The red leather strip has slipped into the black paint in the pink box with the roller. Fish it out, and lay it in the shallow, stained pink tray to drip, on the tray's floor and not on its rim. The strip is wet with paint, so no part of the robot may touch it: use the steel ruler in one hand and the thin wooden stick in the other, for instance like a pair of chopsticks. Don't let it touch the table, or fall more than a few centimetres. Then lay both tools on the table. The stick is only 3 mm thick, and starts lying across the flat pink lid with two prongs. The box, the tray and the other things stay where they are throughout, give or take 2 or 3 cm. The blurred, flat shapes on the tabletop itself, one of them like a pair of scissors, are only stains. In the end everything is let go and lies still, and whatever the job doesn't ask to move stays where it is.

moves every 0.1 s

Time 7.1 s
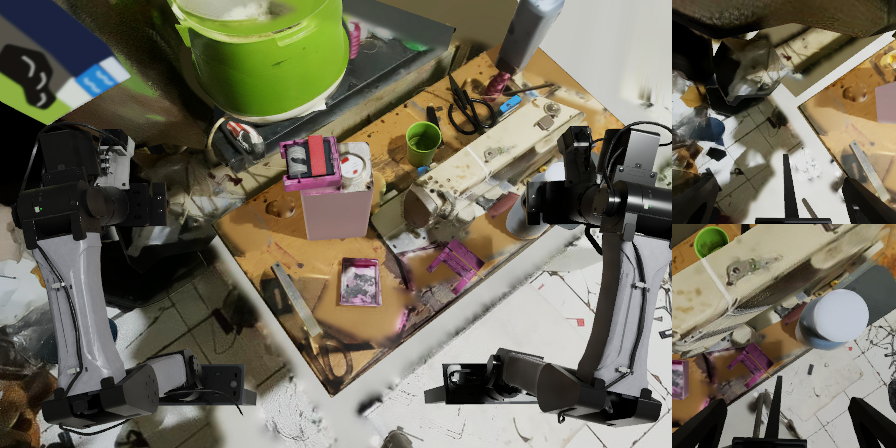C569 R591692336499589545600500503092 L416693334503590544600497500092

R497505496501498501500 L506506497499498500500
R494509493502495502500 L511511493498496500500
R489517488505491503500 L520521487496493500500
R485518486508487504500 L524523482497490500500
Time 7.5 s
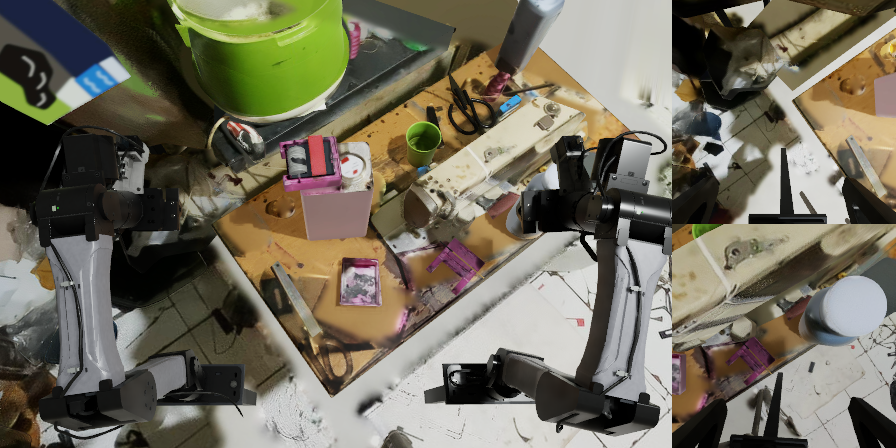C569 R589698333496590543600501507092 L421699332503592540600497500092

R483517487510486505500 L523522482498488500500
R483517493511484506492 L522522484497486500494
R484520498512483507492 L522523486496485499494
R484523499512482507495 L524526486495485499500
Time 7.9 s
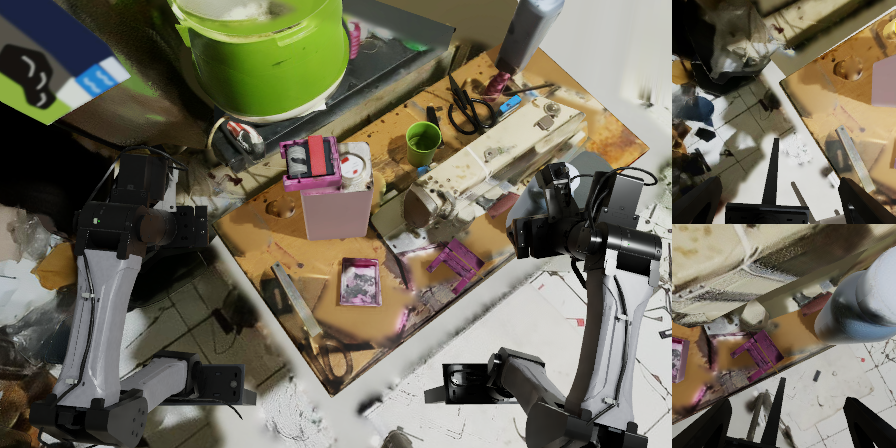C569 R586708328487587547598505519085 L432707327501594534600497506086

R486513502510486505500 L514518489497487499500
R486511504511485505484 L514516489497486499490
R488515505512484506484 L518517489496486499490
R488525502512483507491 L526522485493487499495
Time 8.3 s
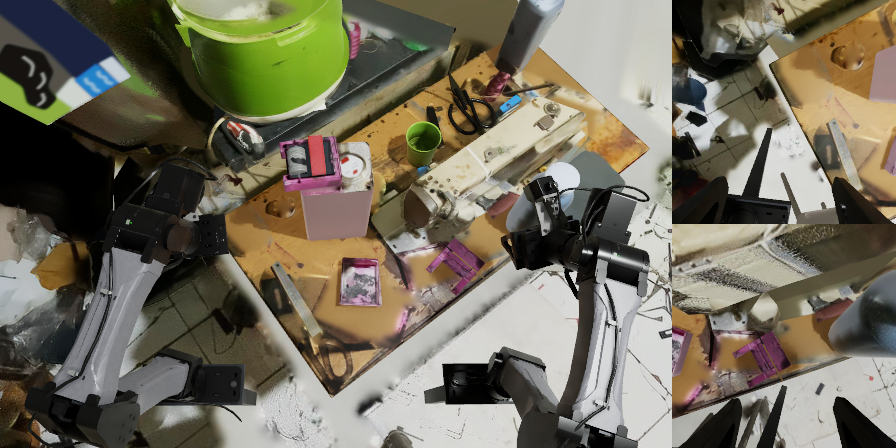C569 R584716327477584549595508530069 L439713323500596528599496514077

R489515502510486506500 L518517488495489499500
R489512504512485505483 L517519489493487500489
R490513506514484506483 L520523489492487500489
R491524503514483507490 L528528487490487501494
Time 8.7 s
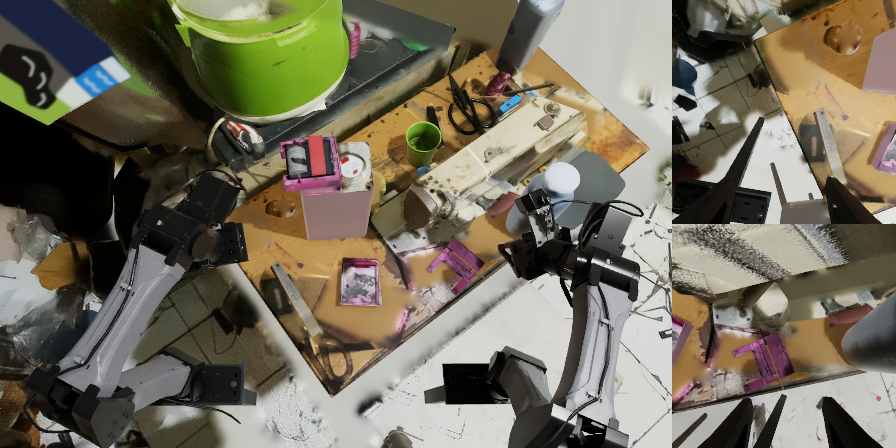C569 R583725327468580551591510541053 L448719320500598522598495521067

R491515502511486506500 L519522489492489501500
R491513503513486506483 L519521489493488501489
R492515504514485507483 L522522488494487501489
R493525500514485508490 L528527485492487502494
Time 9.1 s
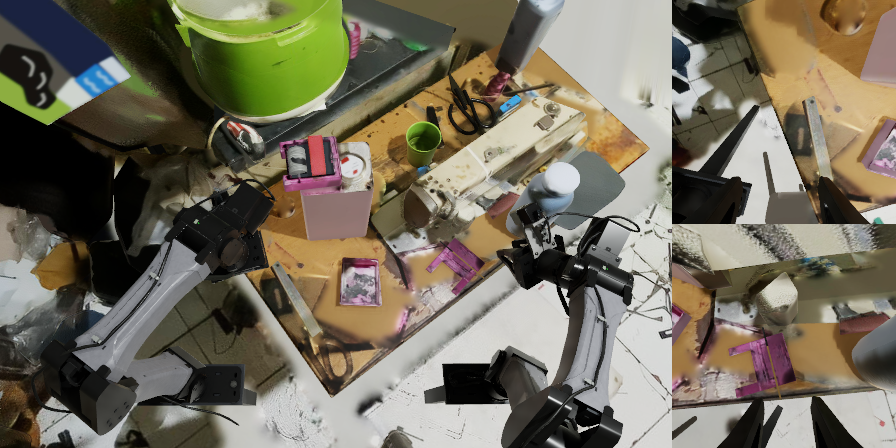C569 R583733327460575553586510551036 L457725317499599515596496528056

R492517501512487507500 L520522488493489502500
R492513500514487507488 L519522488495487502492
R492513500517487507488 L521523486496486502492
R493522495516487509494 L527528482495486502495
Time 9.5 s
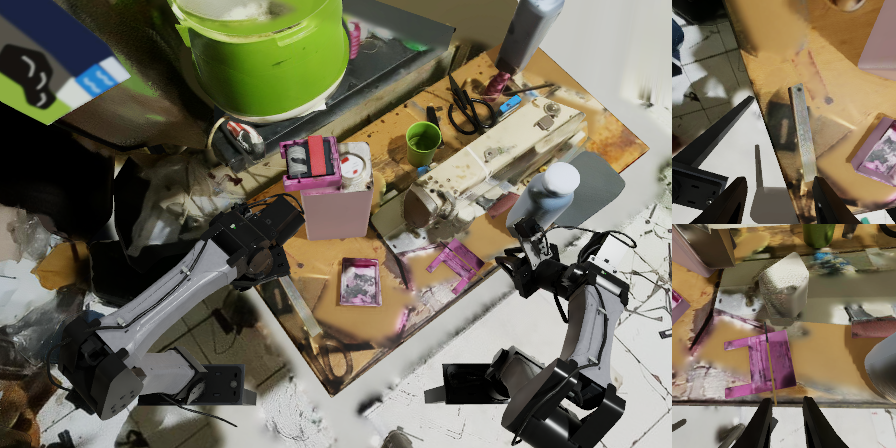C569 R583741326452568555580509559024 L466732314498599512593498536049

R491514496514489507500 L518522486495488502500
R490511496516489507500 L517523487497487502500
R490509495518490506500 L517523486498487501500
R490514492516491508500 L519527484497488502500
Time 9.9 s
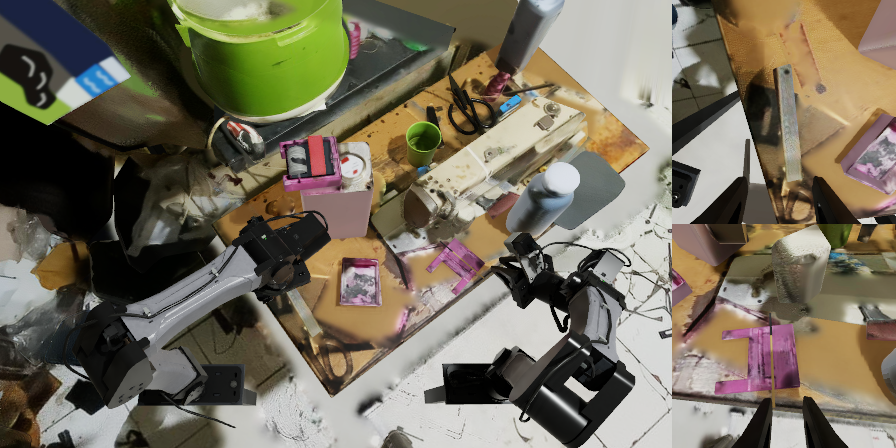C569 R583749323445561557575506566024 L474738311498599510590498543048

R489509493514492507500 L514524486497489502500
R490506497513493506500 L508521490498490502500
R490504499512495505500 L504520491498492502500
R490505498510497506500 L501519492498493503500
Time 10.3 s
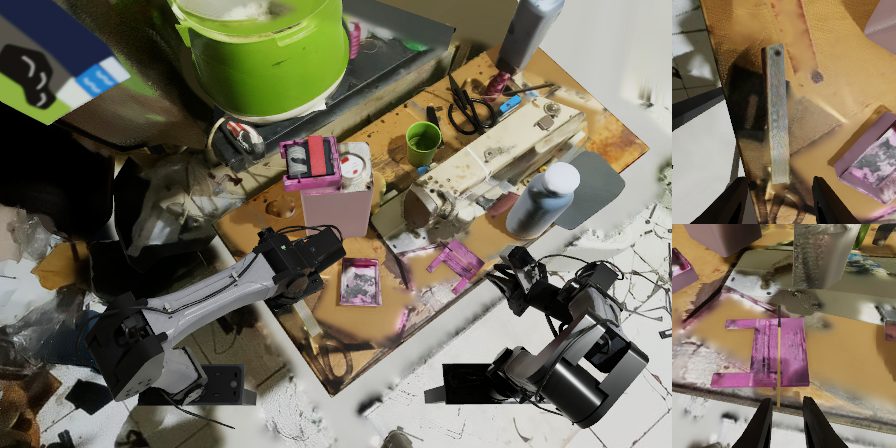C569 R581755322441556558570501571024 L479744309498599510587497549048

R490504498508498507500 L500518492498494503500
R492501499507499507500 L498516493498495503500
R493499500506499507500 L497513493498496503500
R492499500505500506500 L495513493498497504500
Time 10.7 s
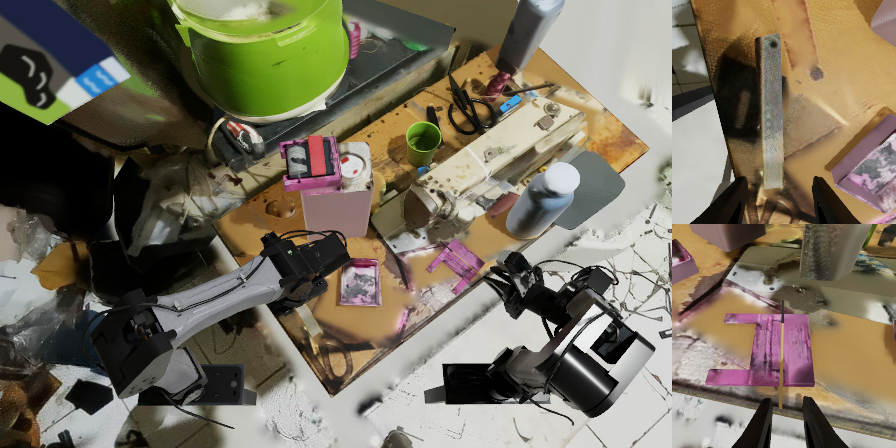C569 R581758322440554559569498572024 L481747308499599511585495552048

R492500500504500507500 L493513493497498504500
R491501500503500507500 L492514493497498505500
R491499500503500508500 L491512494497499505500
R491496499503500508500 L491510494497499504500
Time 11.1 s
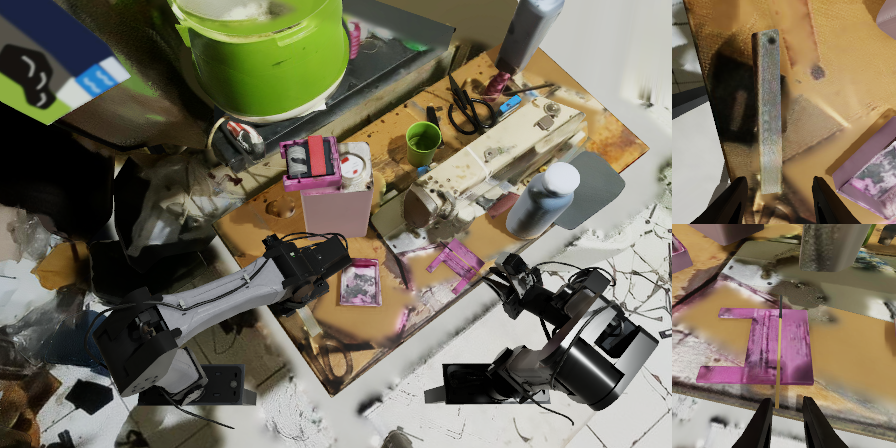C569 R581760322440554560569496572024 L481749308499599511585495553048

R491493499502500508500 L491507494497499504500
R490493498502500508500 L491506494497499504500
R490493498501500508500 L491505494497499505500
R490492498501500509500 L491505493497499505500
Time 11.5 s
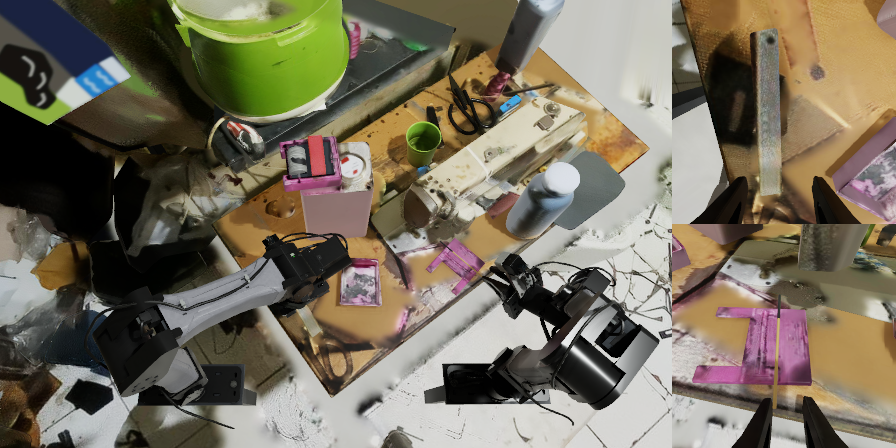C569 R581760322441553560569495572024 L481750308499599511585495553048

R490492497501500509500 L490505493497499505500
R490492497501500509500 L490505493497499505500
R490492497501500509500 L490505494497499505500
R489492497501500509500 L490505493497499505500
R489492497501500509500 L490505493497499505500
R489492497501500509500 L490505493497499505500
R489492497501500509500 L490505493497499505500
R489493497501500509500 L490505493497499505500
R490493497500500508500 L491505494497499505500
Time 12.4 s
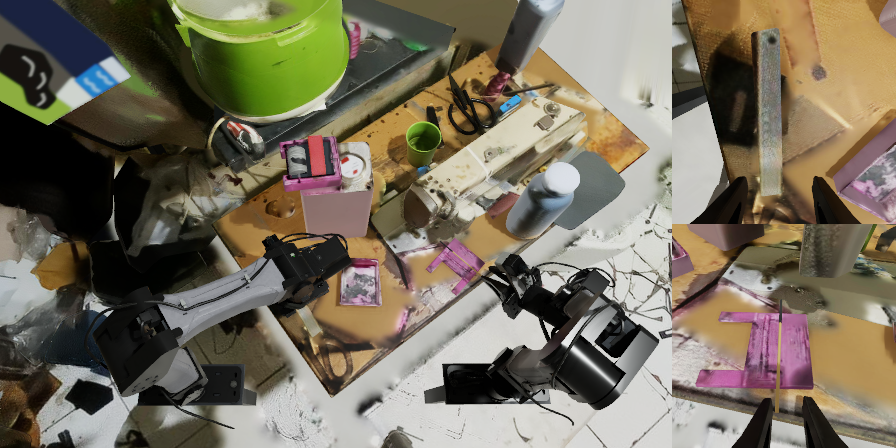C569 R581759322439551561569496572024 L481750308498599510585496553048

R492495497500500506500 L491504494497499504500
R494496497499500506500 L492502495498499504500
R494496497499501505500 L493501495498500503500
R494497497499500505500 L493501495498500503500
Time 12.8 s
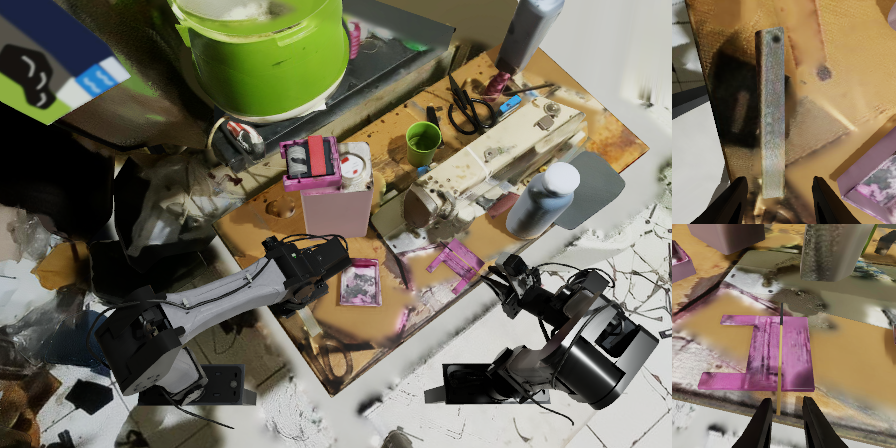C569 R580759322439550561569496572024 L481751308498599510584497553048

R494497497499500505500 L493501496498500503500
R495496498499500505500 L493501496498500503500
R495497498499500505500 L494500496498500503500
R495497498499500504500 L494500496498500503500
R495497498499500504500 L494500496498500503500
R496497498499500504500 L494500496498500503500
R496497498499501504500 L494500496498500503500
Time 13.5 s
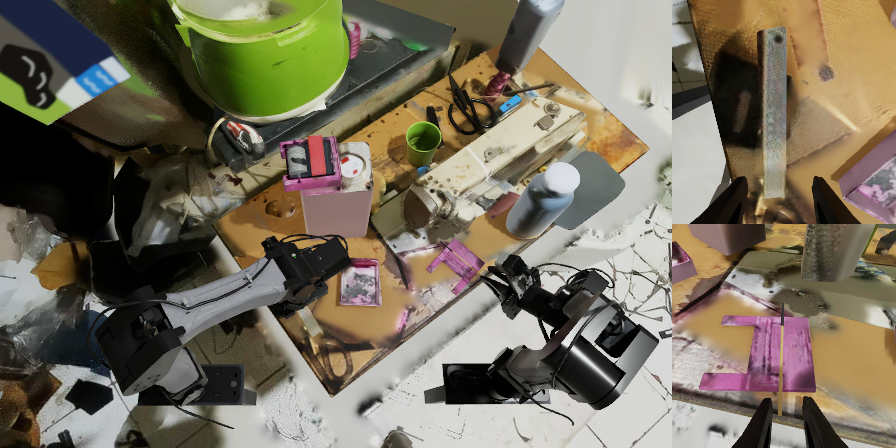C569 R580759322439550561569496572024 L480751307497600509584498553048

R496497498499501504500 L494500496
R496497498499500504500 L496500497
R496497498499500504500 L498500499
R496497498499500504500
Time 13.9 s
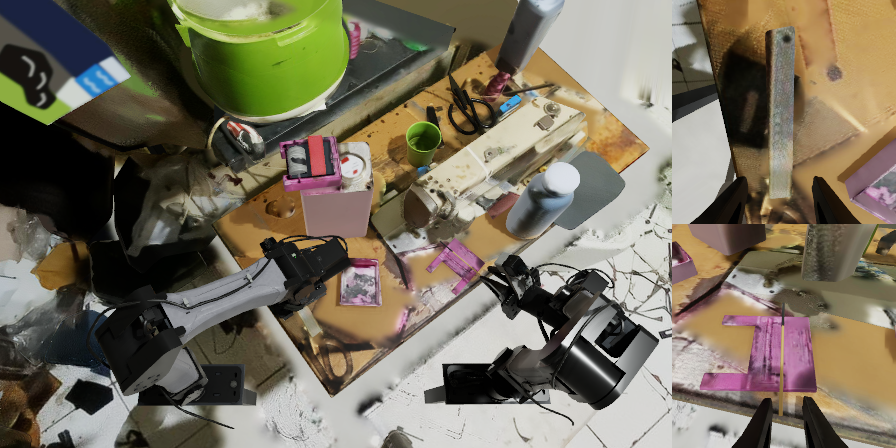C569 R580759322438550561569497572024 L479751307495600508584500554048

R496497498499500504500
R495498498499500504500 L499504499
R495499499499500504500 L499509499
R495502500499500504500 L500517500
R495505500498500503500 L502522501
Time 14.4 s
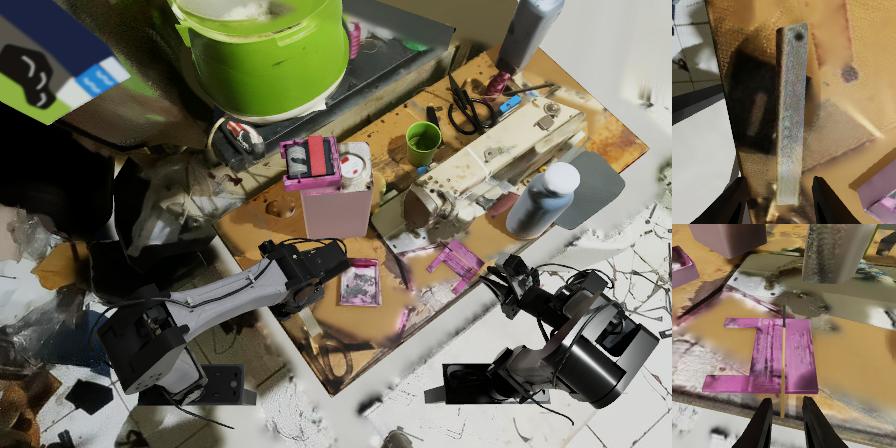C569 R579759322437549561569498572024 L477754305492599506584503554048

R495506501 L506521504502499497500
R496505502 L508518506503499496500
R498505503 L510514507503499495500
R499505503 L510512507503500495500
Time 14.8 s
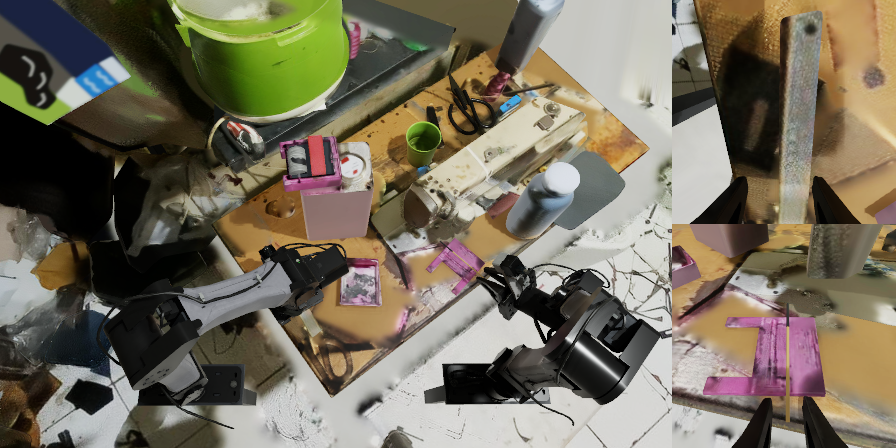C569 R578761322437549560569500572024 L477760305491599506584504554048

R498505503 L510510506503500496500
R498505503 L509510506503500496500
R498506503 L508510505503500496500
R499505503 L507508505502500496500
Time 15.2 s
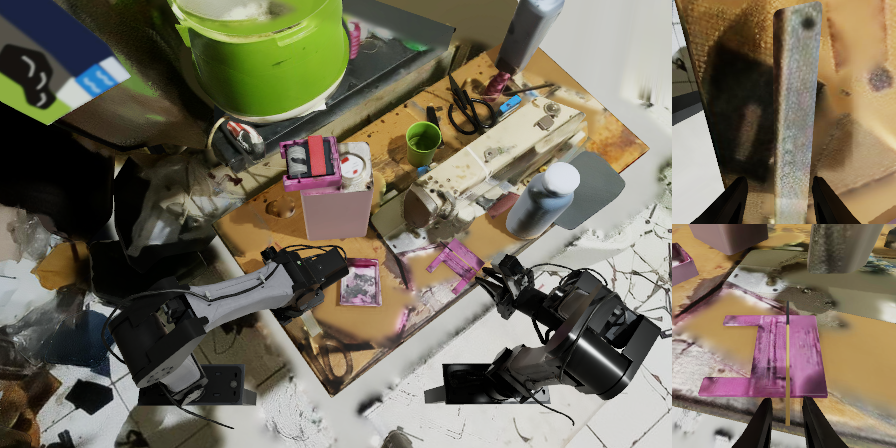C569 R578762323437549560569500572024 L477762305492599506584504554048

R499504502 L507506505502500496500
R499503502 L508505505502500496500
R498502502 L507504505502500497500
R498502502 L507503504502500497500
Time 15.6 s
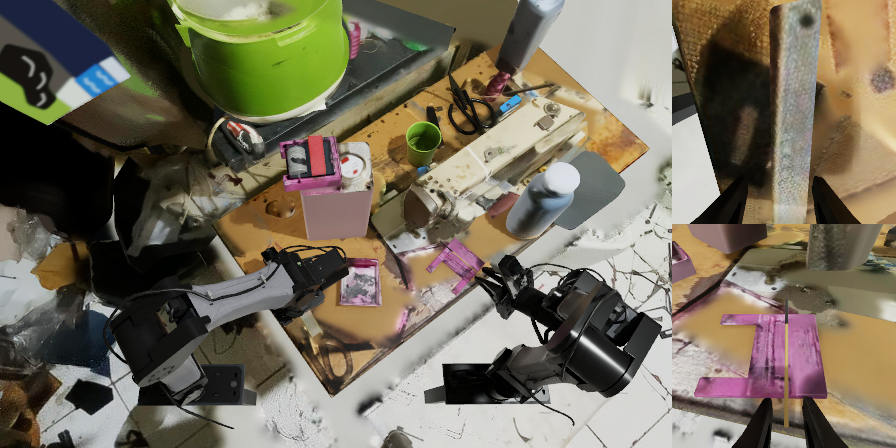C569 R578763323437549560569500572024 L478763306492600506584503554048

R499501501 L507502504502500497500
L506502504502500497500
L507502504502500497500
L507502504502499497500
L506503504502499497500
L506502504502500497500
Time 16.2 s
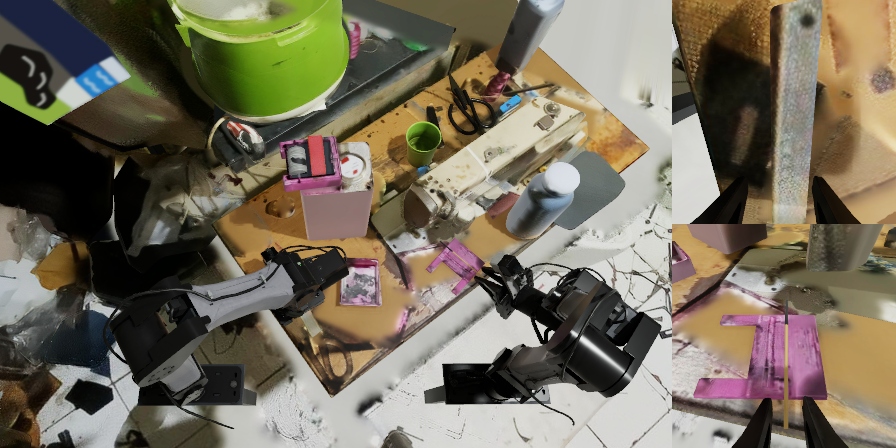C569 R578763323437548561569500572024 L478763306492600506584503554048

L506502504502500497500
L507502504502500497500
L506503504502500497500
L506503504502500497500
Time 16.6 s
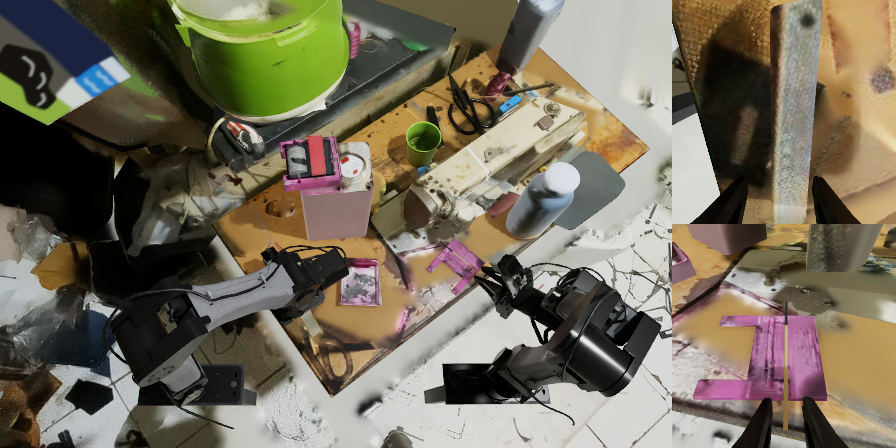C569 R578763323437548561569500572024 L478763306492600506584503554048

L506503504502500497500
L506503504502500497500
L506502504502500497500
L506502504502500497500
L505502503
L505502503
L505502503
L505502503
L505502503
L505502503
L505502503
L505502503
L505502503
L505502503
L505502503
L505502503
R500502500 L505503503
R500502500 L505504503
R500502500500500500476 L505504503502500498460
R500502500500500499476 L505504503502500498460
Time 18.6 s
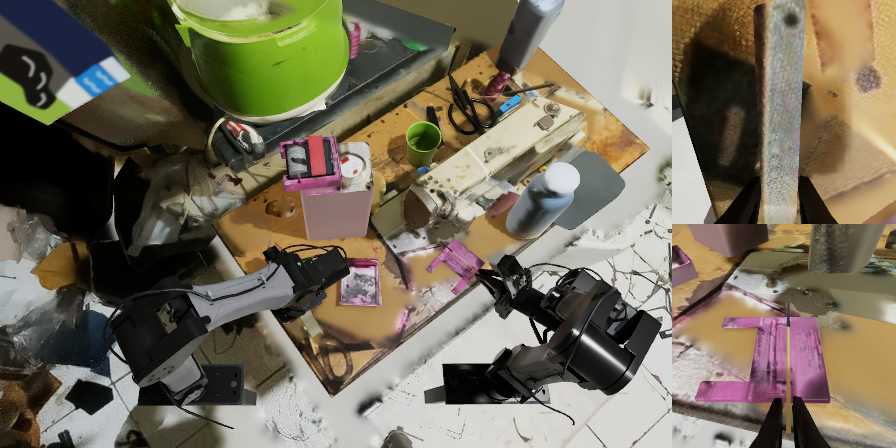C569 R577763323436547561569501572006 L479763307495600508584500554027

R502502500500500499491 L500503500500500500471
R503502501 L499503500500500500474
R502502501 L499503500500500500474
R503502501 L499503500500500500474
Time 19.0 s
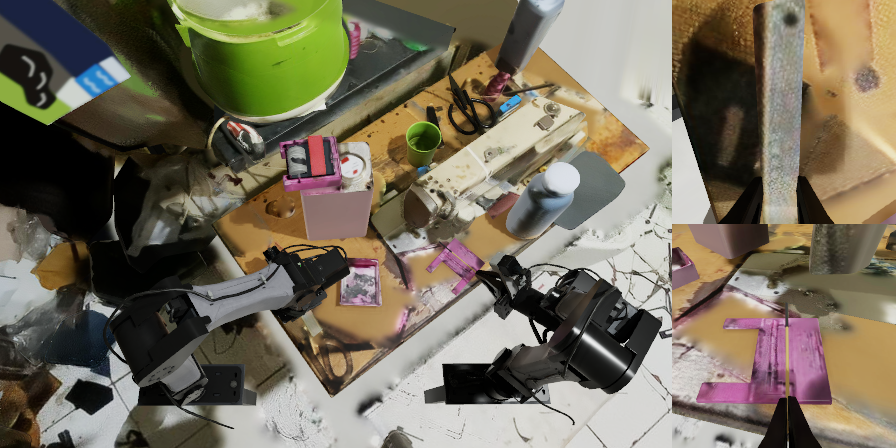C569 R577763323435546561569501572002 L479763307495600508584500554026

R503502501 L499503500
R503502500 L499503500
R503502501 L499503500
R503502501 L499503500
R503502500 L499503500
R503502501 L499503500
R503502501 L499503500
R503502501 L499503500
R503502501 L499503500
R503502500 L499503500
R503502500 L499503500
R503502500 L499503500
R503502500 L499503500
R503499500 L499499500
R504497499 L499496500
R506489496 L494492502500505500490
R507482492500499498499 L490487504500509500490
R504469487503498497499 L483486506500516500490
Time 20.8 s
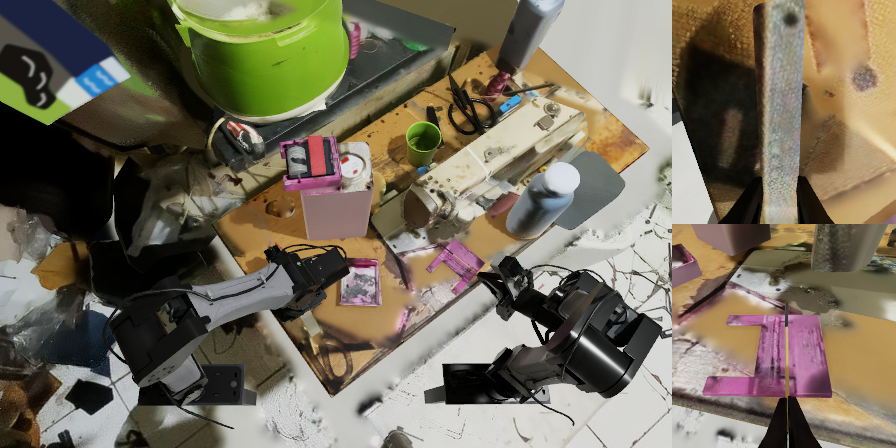C569 R578761322436549560569500573002 L479763307495600508586500550026

R497458484506496497499 L477484507500521500490
R492461484506495499499 L480485506501519499490
R485459484506494501499 L483486505500520499490
R481457484507494502499 L484489505500521500490
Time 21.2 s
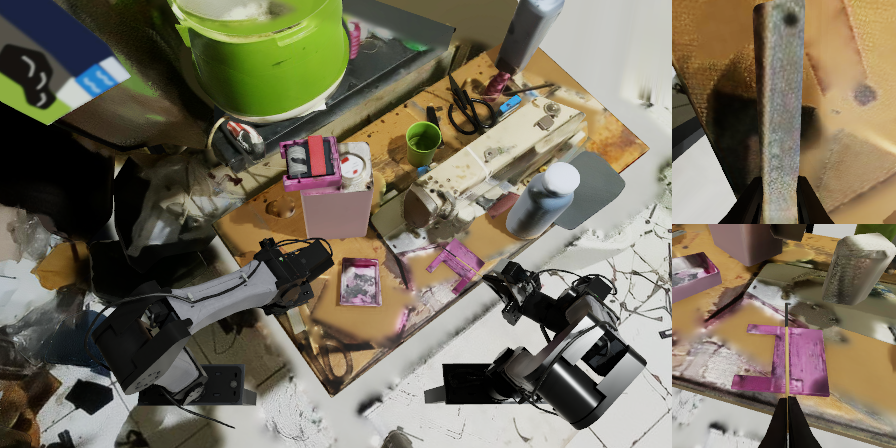C569 R576752317436549559564493576002 L473762309496600509593500536026

R479451484509494501499 L483489506500521499490
R485459489508496502499 L488490504500516499490
R484457491508496504499 L490489505501517498490
R482453493509495506499 L491490506501518498490
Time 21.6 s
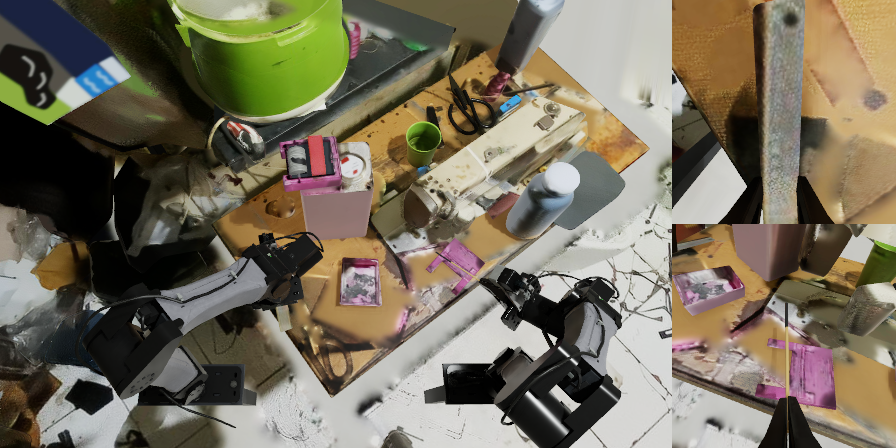C569 R572743313434548557559486580002 L468761310496600509598502521026

R480444494513494504499 L488490507500520497490
R479438497514494505499 L489490509501521497490
R477437499514493506499 L491490509501522496490
R478437500513492507499 L493490509502523496490
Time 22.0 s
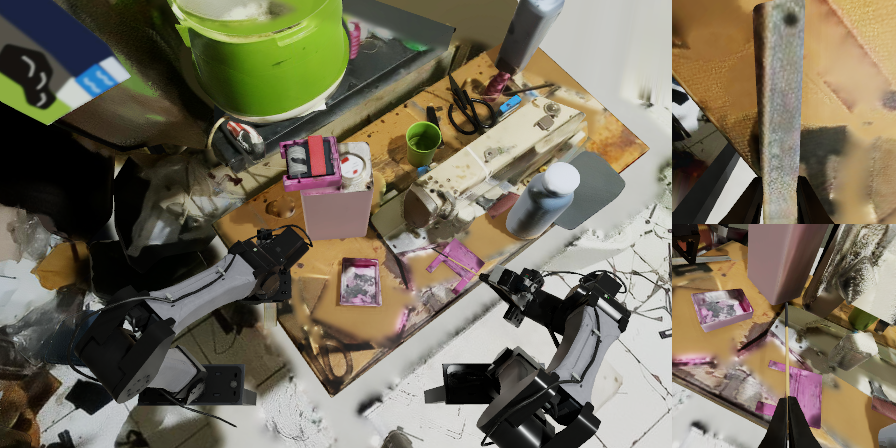C569 R568730313431544557551475582002 L463761312497600508600503505026

R481438506512492509499 L494490510502523496490
R483438511511492510499 L494490511502523496490
R485439514510492510499 L495490512502523495490
R487442519508493511499 L495490512502523495490
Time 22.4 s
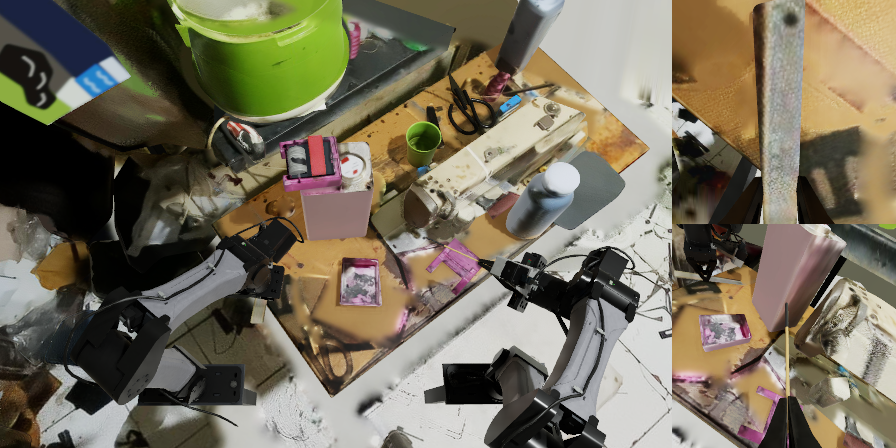C569 R565716317424538553541465584002 L459761315498600507599503486026

R488445524505493512499 L495490512503523495490
R489448527504493512499 L496490512503523495490
R489450533505493511499 L497490512503523495490
R489453536505492511499 L498490512503523495490
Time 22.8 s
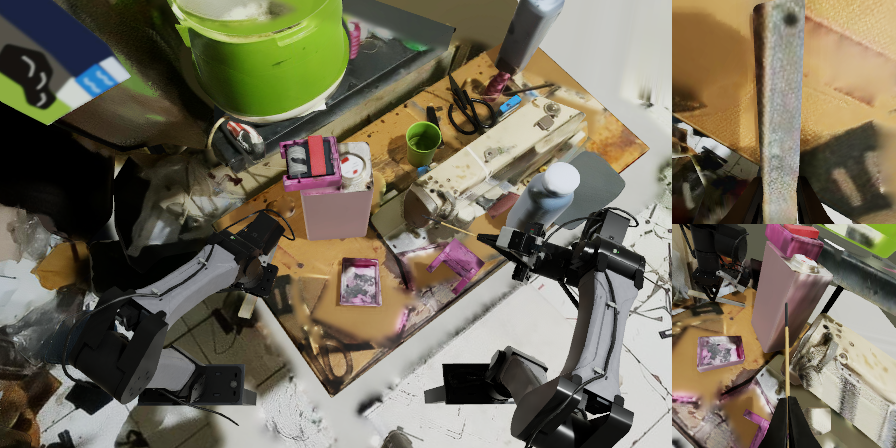C569 R562706325417534545535469588002 L456761317500600506595502467026

R487454537505492510499 L499490512503523495490
R485457539503492510499 L499490513503523495490
R482461539502492510499 L500490514503523495490
R480463539501492509499 L500491515503523495490
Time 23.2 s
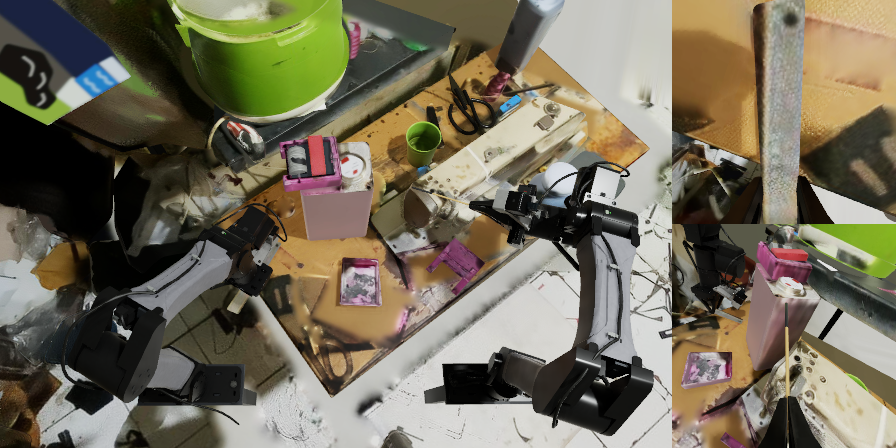C569 R557699338412531537528472592002 L453761318502600505587501450026

R477466538500492509499 L501491516503523495490
R475467537500493508499 L502491517503523495490
R473469535499493507499 L502492518503523495490
R470471533498494506499 L503491520504522495490
